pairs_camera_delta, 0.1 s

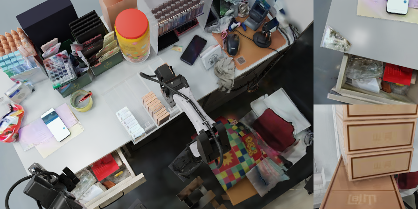R 94 -36 1381, 19 7 98, 80 -59 -11, 54. L -340 266 1112, -33 -9 94, 71 -68 18, 92. Camera 1442, 1 -27 -96

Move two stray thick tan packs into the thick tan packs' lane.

R: position x=+1 y=+17 z=+3 rotation rx=-1.8 ry=+0.9 rz=-0.4 grip=-41 | L: position x=+0 y=+0 z=+0 rotation rx=+0.1 ry=+0.0 rz=+0.0
